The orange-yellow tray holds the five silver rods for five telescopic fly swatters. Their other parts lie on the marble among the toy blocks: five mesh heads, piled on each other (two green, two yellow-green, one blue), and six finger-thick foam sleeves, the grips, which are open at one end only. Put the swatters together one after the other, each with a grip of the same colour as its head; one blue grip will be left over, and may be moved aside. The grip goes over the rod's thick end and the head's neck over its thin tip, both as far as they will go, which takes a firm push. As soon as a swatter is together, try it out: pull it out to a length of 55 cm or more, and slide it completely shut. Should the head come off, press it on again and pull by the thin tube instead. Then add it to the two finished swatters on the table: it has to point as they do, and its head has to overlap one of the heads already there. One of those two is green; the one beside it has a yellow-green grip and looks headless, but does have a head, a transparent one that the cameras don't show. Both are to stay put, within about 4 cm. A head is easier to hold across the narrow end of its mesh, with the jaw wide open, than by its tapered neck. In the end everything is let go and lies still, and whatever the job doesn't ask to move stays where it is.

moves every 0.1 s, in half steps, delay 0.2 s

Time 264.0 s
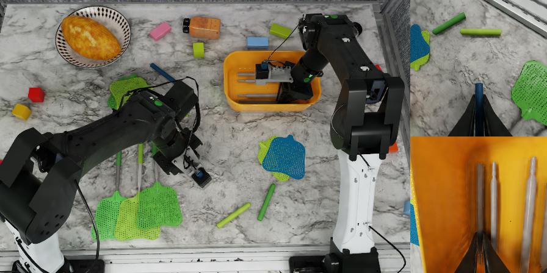C569 R552710355469592477501524597009 L492698305548586483433523429012

R466316472516494504492 L467394609591418446500
R424332441523488505492 L462380617599418452500
R390348422530482506492 L455370616603416459500
R366376412537480507492 L452366611604418468500
R356400423547480511492 L453362601602422475500
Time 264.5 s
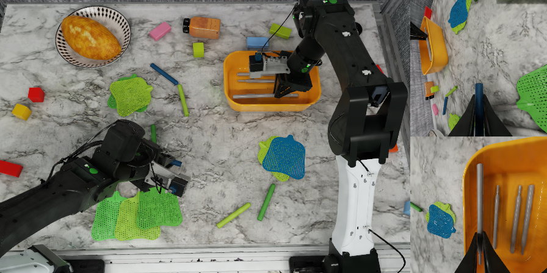C569 R543692349472594479494520598009 L479695312556570544475565428012

R374422451544488514492 L477366593588434478500
R392430476542496514492 L496372584574446479500
R424434503533504514492 L517388567554462480500
R454440512525508512492 L523400554539476479500
R479438516519508512492 L521402544532484478500
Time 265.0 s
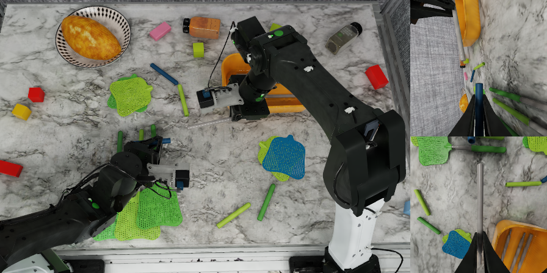C569 R515687333473596489477505597009 L475689320535545582492589455012

R495438514516508512492 L521406539527490476500
R501438514515506511492 L518418530523494478500
R502438510515504511492 L517426526519496479500
R503438508513504509492 L518428525519498479500
R502438507513502509492 L519428523518498478500
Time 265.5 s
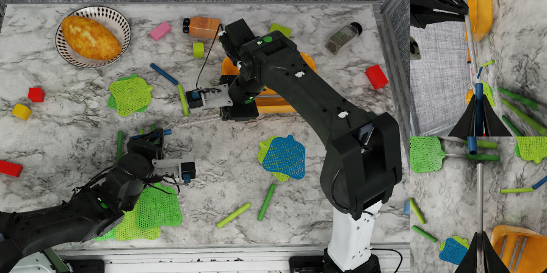C569 R513687334473596493481502598009 L475686323531539587495592460012

R500440506513502509492 L516436521515500481500
R499448504510500510492 L509454514511500485500
R499464504507500507492 L503472506507500493500
R499484504 L501488501
hold
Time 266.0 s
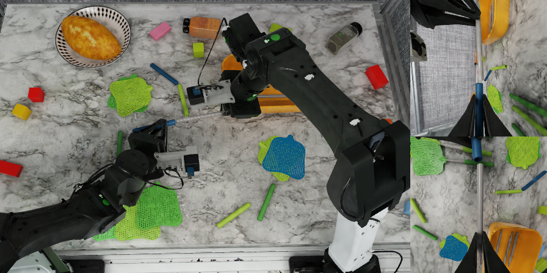C569 R513679335469595499481495598009 L478678326533530589503594467012

R500504497
R499504499
R499504499
R500504500
R500504500
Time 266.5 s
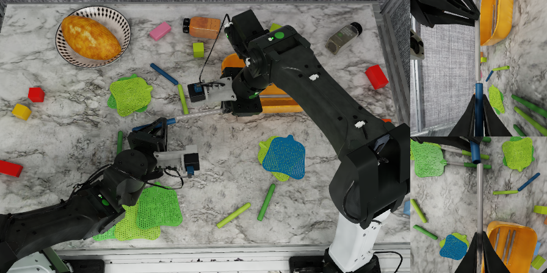C569 R513678335468595499481495598009 L478677326533529590504595468012

R500504500
R500504500
R500504500
R500504500
R500504500
R500504500
R500504500
hold
R500504500
R499504499
R499504499500496500492
R493504496
R487504491500494500492
R483504492
R483504495
R479504494
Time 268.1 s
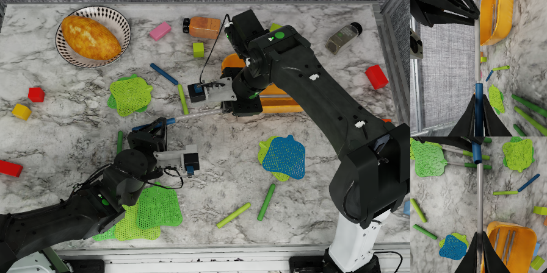C569 R513678335468595499480494598009 L478677326533530590504594467012

R477504495
R480504498
R483502501
R486500501
R489500500
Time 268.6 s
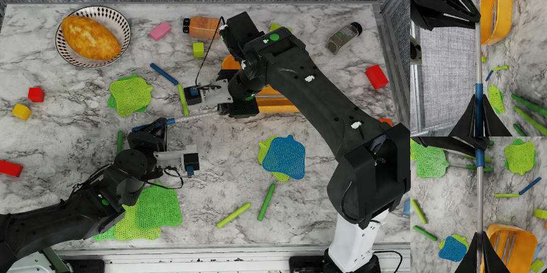C569 R511679334468595498478494597009 L478678326533530590504594467012

R489500500
R492500500
R492500500
hold
hold
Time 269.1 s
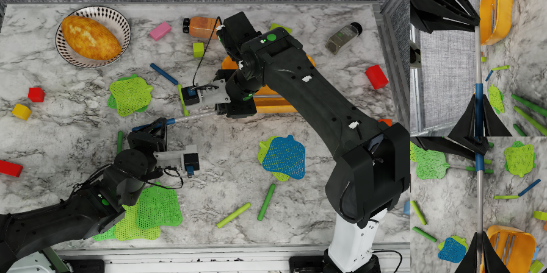C569 R509679334468595498478494597009 L478678326533530590503594467012

hold
hold
R496502502499494501492 L504498498
R490502505497486506492 L507500498501504499500
R474500498497484509492 L513498495500506497500
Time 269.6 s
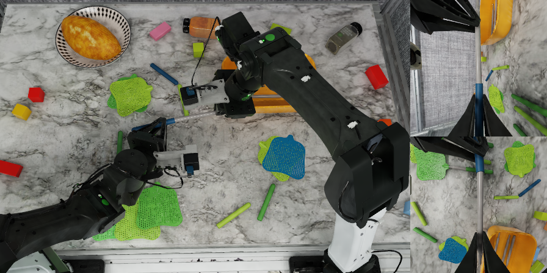C569 R509679334468595498479495598009 L478678326533530590503594467012

R461496489498486511492 L520496494500510497500
R460494485499490510492 L520496494500510497500
R460494485500492508492 L515496495500508497500
R464496486500494506492 L511498497
R466496487499496504492 L508500497
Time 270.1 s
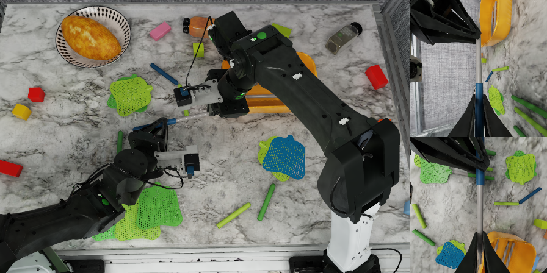C569 R504679333466594495473495596009 L479677326535530589503594467012

R467496486 L507498498
R463496484499496504492 L508500497
R464496483497496506492 L513498495
R465496481496494507492 L514498494500506497500
R467498483497494509492 L514498494500508497500
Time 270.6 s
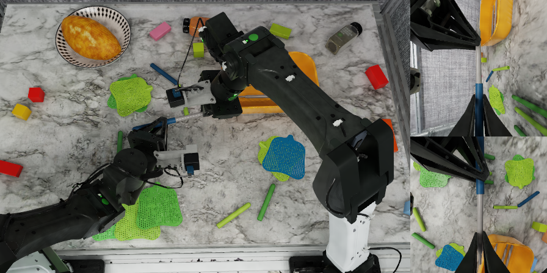C569 R501678333467594496474495596009 L478677326534530589503594467012

R467498483497494509492 L515498495500508497500
R467498483497494509492 L515498495500508497500
R467498483497492509492 L515498495500508497500
R470498483497492509492 L515498495500508497500
R470498483497492509492 L515498495500506497500
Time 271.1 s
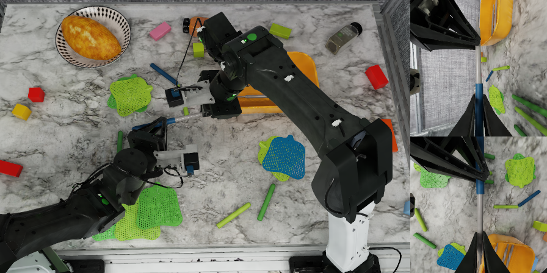C569 R501679333467594496475496597009 L478677326533530589503594467012

R470498483497492509492 L515496495501508496500
R470498483497492509492 L515496495501506496500
R471498484497492509492 L515496495501508496500
R471496484497492509492 L515496495501508496500
R471496484499492510492 L515496495501508496500
R471496484499492510492 L515496495501508496500
R471498484497492509492 L515496495501508496500
R471496484499492510492 L515496495501508496500
R471496484499492510492 L515496495501508496500
R473496485496490513492 L520496494501510496504
R474496487494488516492 L524494492501510496500
R458490475491484522492 L539490487501518493500
R441484464487480529492 L552484482501526490500
R425476452486476536492 L567478475501534487500
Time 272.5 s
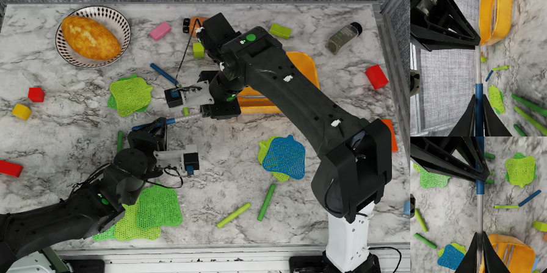C569 R501679333468595495475496597009 L478678326533530589503594467012

R410468441483474542492 L581474469501540484500
R394460429481470547492 L595466462502548483500
R377452415477466555492 L609462456502554480500
R361450409477466555492 L610460455502556480500
R345446400477466557492 L613456455503558479500
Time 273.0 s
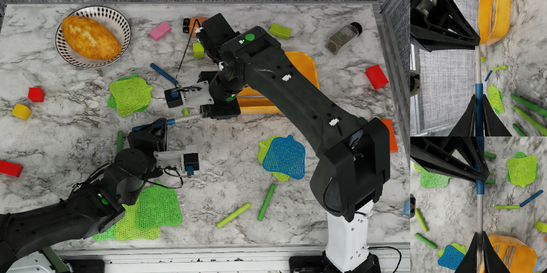C569 R501679332468595494475498597009 L478678326533531589503594466012

R328442392477464557492 L616452455503558479500
R309438385478462562492 L620448453506560476500
R312434388483460563492 L620444453506560476500
R316430392483458569492 L621440454509562476500
R319424395484458573492 L624434454510562471500
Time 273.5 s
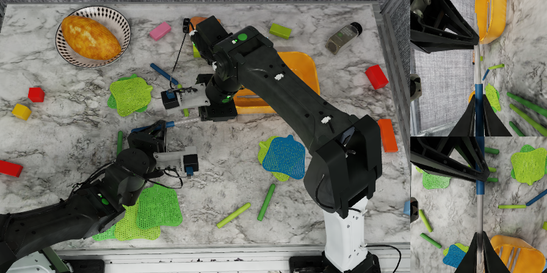C569 R501682331474596491479503598009 L477681325532535588501593463012

R318422396484456576492 L626432456510562471500
R319422398484456576492 L626432456510562471500
R331422403484456573492 L616436457510558474500
R365426422485462566492 L598442465509548476500
R373426426485464566492 L592442468510546474490
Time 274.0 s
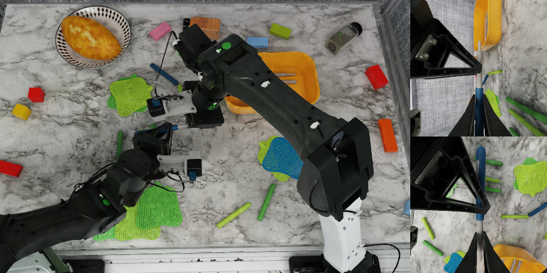C569 R493682327471595490475503597009 L481680324539535585499593463012

R386430435487468561492 L582444473509540476490
R386430435487468561492 L582444473509540476504
R386430435487468561492 L582444473509540476500
R386430435487468561492 L582444473509540476500
R386430435487468561492 L582444473509540476500
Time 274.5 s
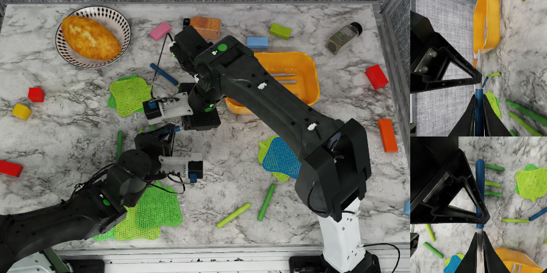C569 R491681326469594488474503596009 L482680323542534584499593463012

R386430435487468561492 L582444473509540476500
R386430435487468561492 L582444473509540476500
R386430435487468561492 L582444473509540476500
R386430435487468561492 L582444473509540476500
R386432435487468561492 L582444473509540476500
R500500500500500500492 L500500500500500500500
hold
R496498496
R493498496 L504498498
R474488484498494511492 L522494491500510497490
R454480471492490520492 L538490483500520494490
R429466450487484532492 L561484472500532489490
R404452430482478543492 L582476462499542486490
R404452433482478543492 L581476463499542486490
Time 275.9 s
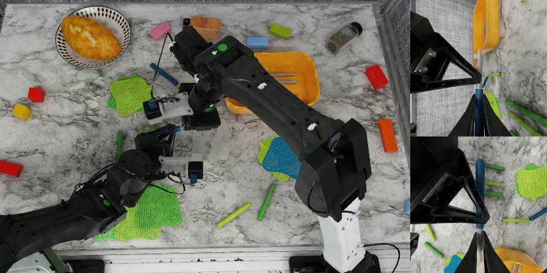C569 R492681325469594488474504597009 L483680323542535584499593462012

R404452436485478543492 L577476465499540486490
R403452437486476544492 L575474466499538486490
R401452439486476544492 L575472466499538486490
R401452439488476546492 L574472468501538487490
R401452439488476546492 L574472468502538486490
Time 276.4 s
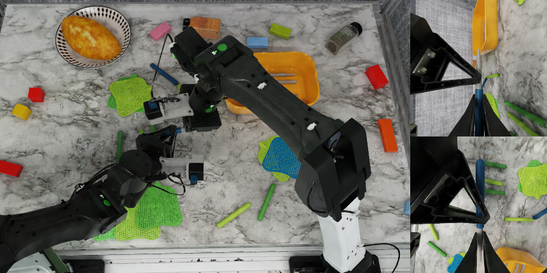C569 R492681325471595486476506597009 L483680322543535583499592461012

R400450440488476546492 L572472469502538486490
R400450440488476546492 L572472469502538486490
R400450440488476546492 L572472469502538486490
R400450440489476547492 L572472469502536486490
R400450440489476547492 L572470469502536486490
R400450440489476547492 L572470469502536486490
R400450440489476547492 L572472469502536486490
R399450442489476547492 L572470469502536486490
R500500500500500500492 L500500500500500500490
hold
R496498496
R493498499 L504500498
R493498499500498503540 L504500498
R493498499500498503540 L504500498
R496498499501498501540
R512500511501502499540 L485502508500492503490
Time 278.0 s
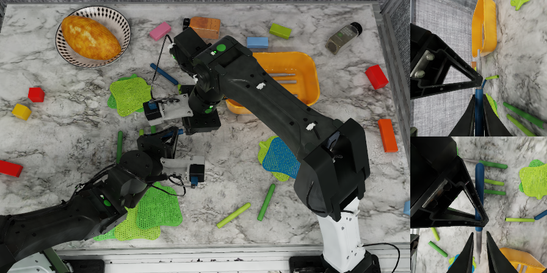C569 R490681323469594485474507596047 L486680321548535580498592461012

R517502513503504497538 L482504511500490503490
R516502512501504496519 L483504509500490503490
R515502511 L486504506500492503490
R513502507 L487504505500494503490
R510502504 L492504503
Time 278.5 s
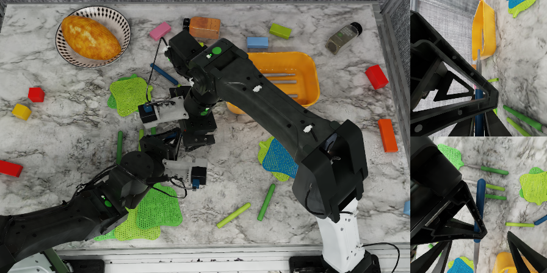C569 R490681323469594485474507596091 L486680321548535581498592461012

R507502501 L493504502
R516488501 L496504502
R523472502501502499500 L497504500
R553462508501524499500 L474500498500500500490
R581456510503544497500 L453498498503500497490
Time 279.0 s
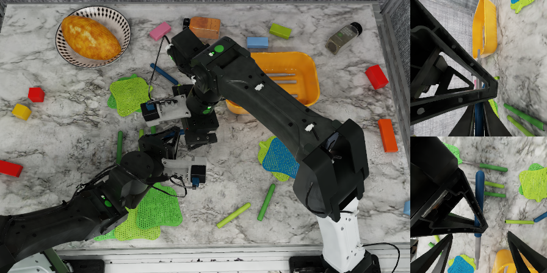C569 R491681324470594485476507597091 L485680321546535582499592462012

R616470510506580497500 L403490492505504494490
R632482513511608497500 L372484485511508491490
R637504520513628495500 L390478483512512490490
R631518535515640495500 L431480480511518491490
R630528542514646494500 L488492478506524497490
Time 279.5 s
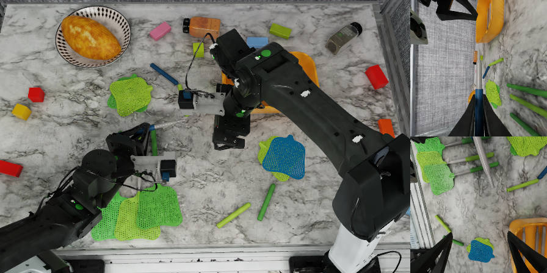C569 R516680323473596498524509597091 L461677324539529587506594466012

R635532543513650495500 L510506477500522500490
R639528541513652495500 L519512479497518500490
R643528540511652494500 L513516483496512502490
R627532533511640494500 L511516483496510502490
R609538527511628494500 L509516484496508502490
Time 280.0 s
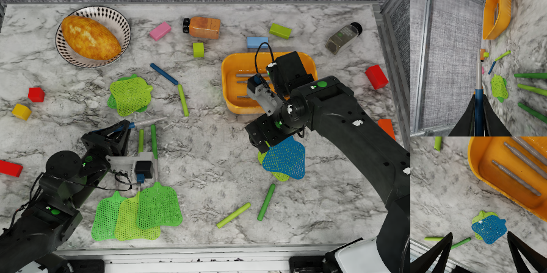C569 R545689325490598516592503539091 L459674323546525585505595469012

R564548516510598495500 L505514488497506500490
R530556512510574495500 L504508493
R507554510508550497500 L503504497
R499546507507534498500
R496524510510520498500
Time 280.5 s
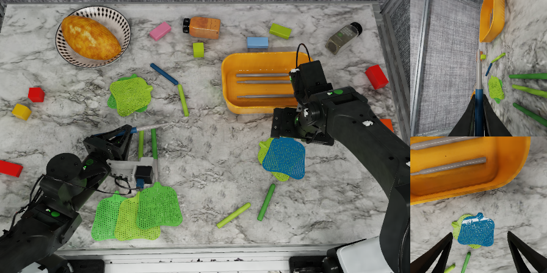C569 R558699326505598517598499480091 L459676321548527583504594467012

R499510510510512498500
R502504507508506497500
R503506503506502497500
R503506500
R503506500
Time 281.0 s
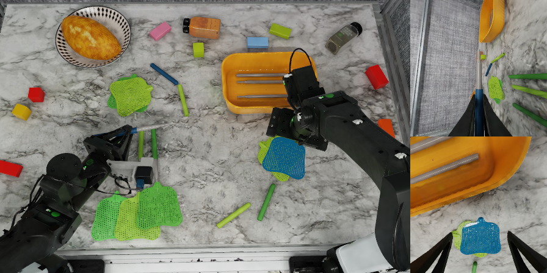C569 R557701327505598519596501472091 L460676321548527583504594467012

hold
hold
hold
hold
hold
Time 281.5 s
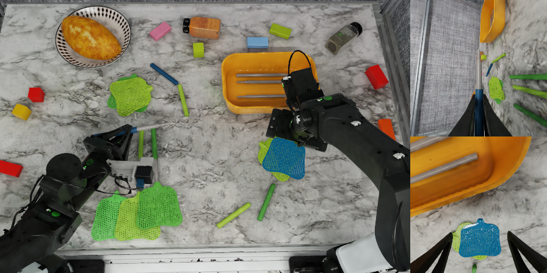C569 R557702327507598521596499472091 L460676321548526583504595468012

hold
R500514494500502503500
R500528489499504507500
R500528489499504507500
R496524496500504506500
R492522503503502506500
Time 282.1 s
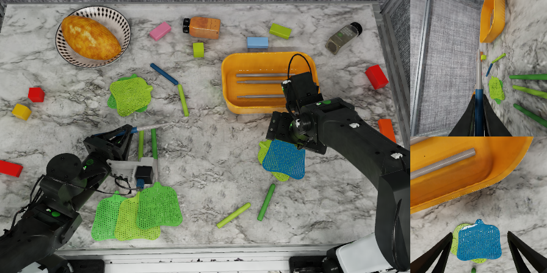C569 R558706325507598519596499471091 L460676321548526583504595468012

R493518505503502506500
R494520500
R493520499
R491518497
R493518493
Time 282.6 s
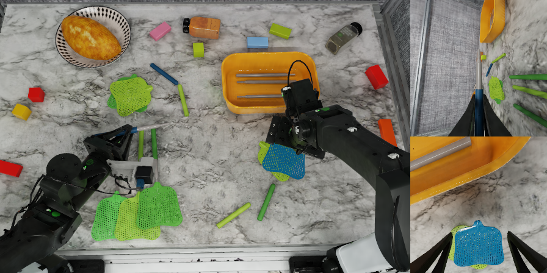C569 R558708325506597522595501469091 L460676321549526583504595468012

R493516493
R493514490
R493512490
R491510489
R492506488
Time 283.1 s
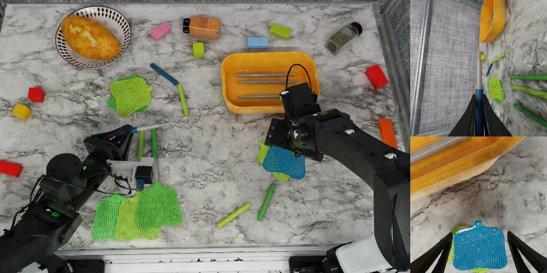C569 R557710324506597522595501469091 L460676321549526583504595468012

R494504492
R495502493
R495502493
R495502493
R497502494
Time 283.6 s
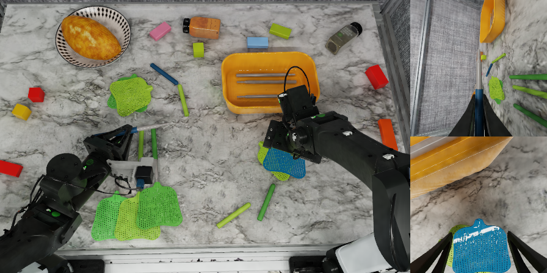C569 R556711324505597522595502469091 L460676321549526583504595468012

R497502494
R498502493
R497502494
R497502494
R497502494
R500502494
R500502494
R500500494
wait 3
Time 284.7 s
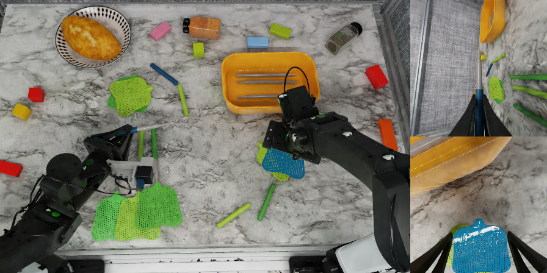C569 R556711323504597522595503469091 L460676321549526583504595468012

R501500499497500500460
R501500499499500499460
R503500500499500499460
R503500500499500499460
R503500500499500499460
hold
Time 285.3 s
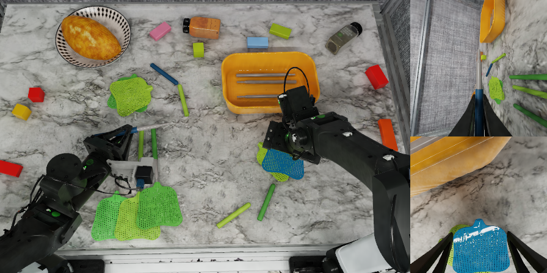C569 R556711323504598522595503469089 L460676321549526583504595468012

hold
R503480500499496499490
R501462501499492499490
R492426506503474500490
R477392519509458503490
R447388533514432505490
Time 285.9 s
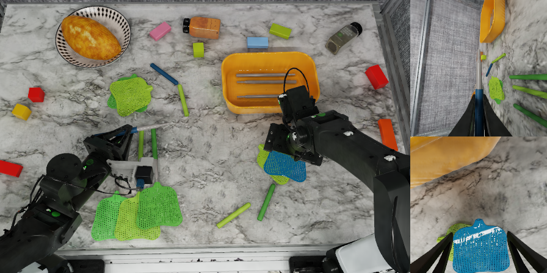C569 R556708320505599516596499473089 L460676321549526583504595468012

R426406535514412505490
R409436527511394502490
R400452525510384501490
R396456532512378505490
R392460537513376507490
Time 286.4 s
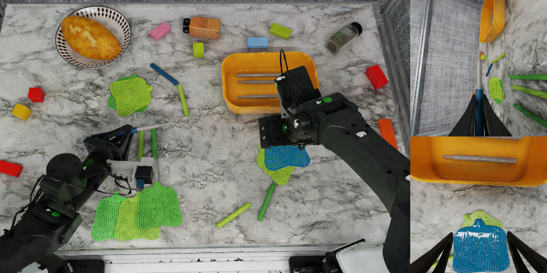C569 R545692324494598520597501523089 L460676321549526583504595468012

R391460535512374508490
R388460533512374511490
R385458530510372512490 L506500503
R386460525509372514490 L510500504
R389462520508376512490 L520498508499498501490
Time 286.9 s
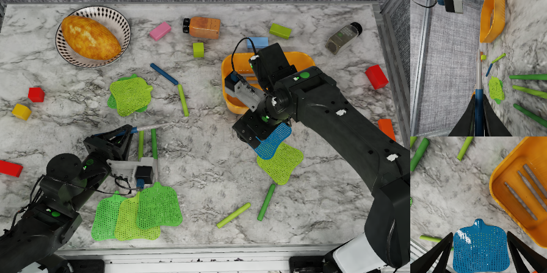C569 R527685330480597512556501583089 L460676321548527583504594467012

R390466513506378514490 L529488513
R398474501502400513490 L528480517
R405482491500422511490 L522474520506496497490
R427492482497450509490 L509470519507496495490
R444498484499472507490 L506468517508496494490
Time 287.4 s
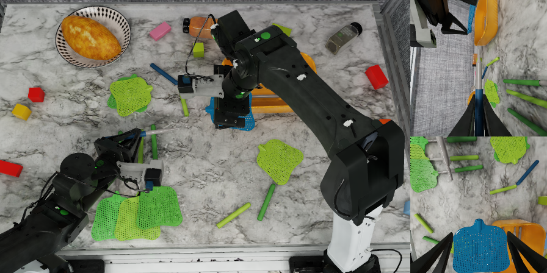C569 R506679335472596498492500600089 L464680320548532581501593463012

R466500493499486507490 L505468515510498495490
R476500502500494508490 L505470513510498495490
R481500509500496508490 L508470512510500495490
R481500512502498510490 L508470512510500495490
R479500514502498510490 L506472511507500495490
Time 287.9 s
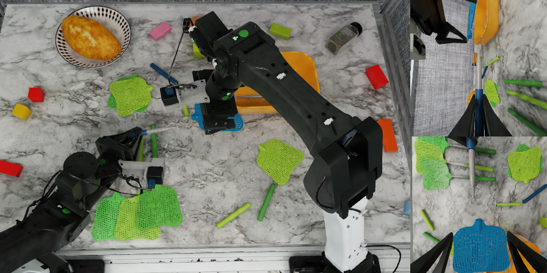C569 R501678332473596493480502598089 L464679321547531582502593464012

R479500514502498510490 L505480507506500497490
R482500513503498508490 L501490501
R486500512503498506490
R492498509
R495498506
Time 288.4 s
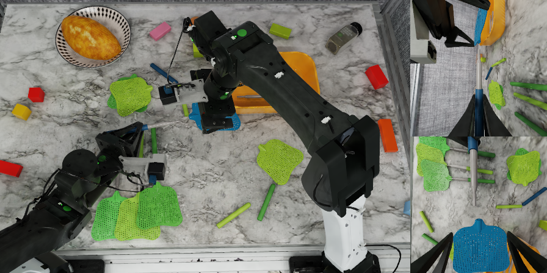C569 R499679333471595492479502598089 L465676322548528583503594467012

hold
hold
hold
hold
L500504500
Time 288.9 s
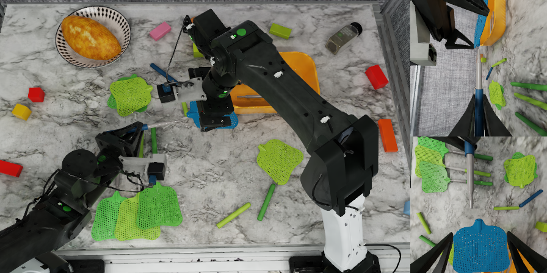C569 R499678333470595493479500598089 L465676322548527583504594467012

L499504499
L500504500
L500504500
L500504500
L500504500
L499504499
L503508508
L508510518
L513508518
L518494516
L515480514507500495490
L509480511507500495490
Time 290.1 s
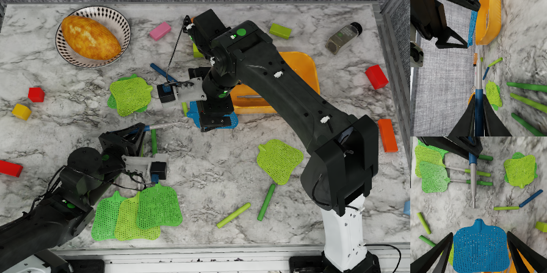C569 R499678333470595493479500598089 L466679324548531582502593464012

L505486510
L503488508
L502490507
L503490506
L503492506
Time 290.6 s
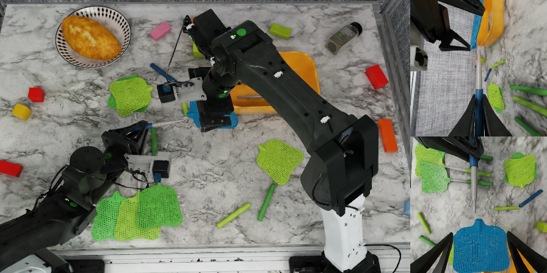C569 R499678333470595493479500598089 L468678324548529583503594466012

L502494504
hold
hold
hold
hold
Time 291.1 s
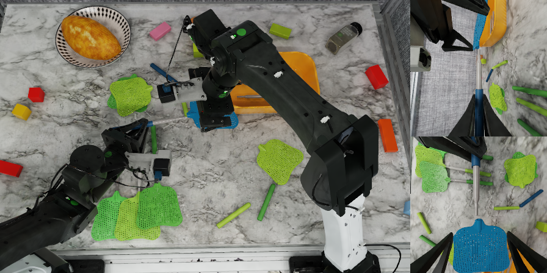C569 R499678333470595493479500598089 L468677325548527583503594467012

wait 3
R497500497499504499490
R493502493500506497490
R488502489
R487500488499502499490
R487500488
R488500489499500501490
R488500489
R490498488
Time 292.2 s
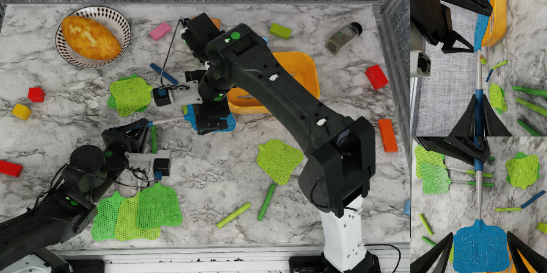C569 R497679332472596494480501598089 L468677325548527583503594467012

R491498489
R495498490
R495498490
R495498490
R495498490
R495500490
R495500490
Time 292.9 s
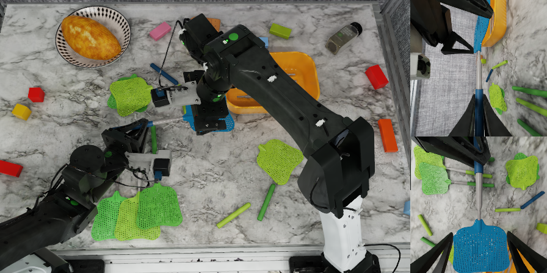C569 R496679332472596494480500598089 L468677325548527583503594467012

R495498490
R495498490
R497496492
R495496493
R495494493
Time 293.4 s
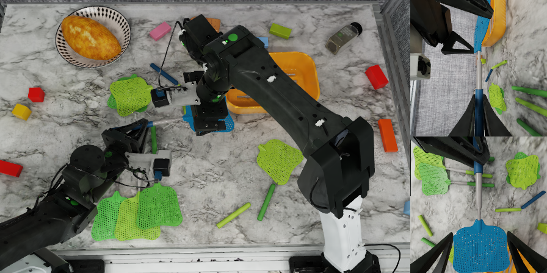C569 R496679331472596494480501598089 L468677325548528583503594466012

R497494494
R497494494
R497494494
R497496494
R497496494
R498496496
R498496496
R498496496
R498496496
R500496497
R500496497
R500496497
R500496497
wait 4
R484494488496496507490 L513498495499506499490
